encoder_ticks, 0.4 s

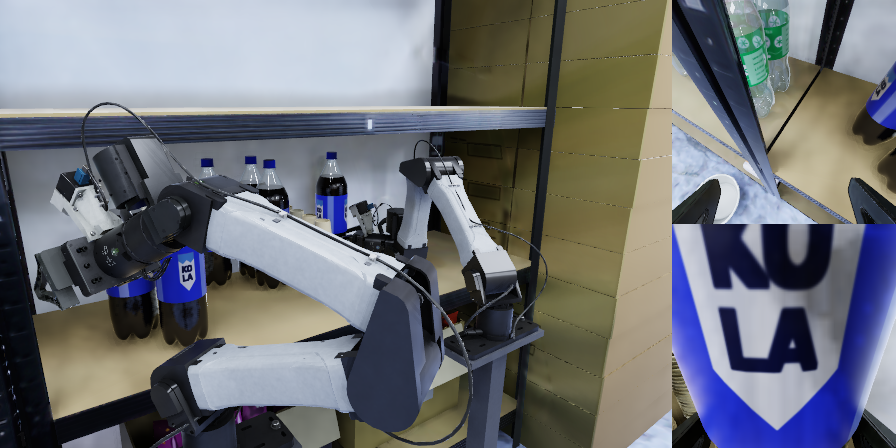R joints -15 141 63 79 -52 1, 529 -282 66, 80 60 1, 60 -80 0, 91. L joints 30 17 35 -46 0 0, 171 370 217, 76 44 -47, 50 -87 -1, 92. Camera -472 413 437, 79 -55 -26, -57 -82 0
1872,3654,2768,2946,1453,2060,91,2386,2244,2442,1529,2043,2051,92

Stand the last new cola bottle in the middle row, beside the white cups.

1881,3657,2769,2937,1472,2058,92,2386,2244,2442,1529,2043,2051,92
